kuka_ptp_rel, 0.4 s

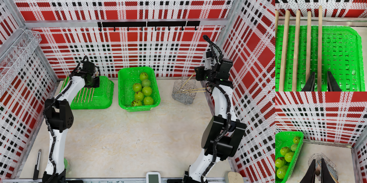R joints -19 103 94 -17 -32 -6, 524 -397 310, 89 25 -38, 20 -97 -15, 8. L joints -9 138 128 -46 -6 -8, 598 226 113, 55 1 -83, 1 -100 -1, 20. Camera -125 -70 903, 64 0 -77, -1 -100 -1

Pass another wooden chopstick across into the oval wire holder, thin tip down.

R: PTP_REL {A1 0.30, A2 3.14, A3 -2.50, A4 4.42, A5 -0.12, A6 1.10}
R: GRIP(0.0)
L: PTP_REL {A1 -0.02, A2 0.05, A3 0.05, A4 -0.03, A5 0.02, A6 -0.04}
L: GRIP(16.9)
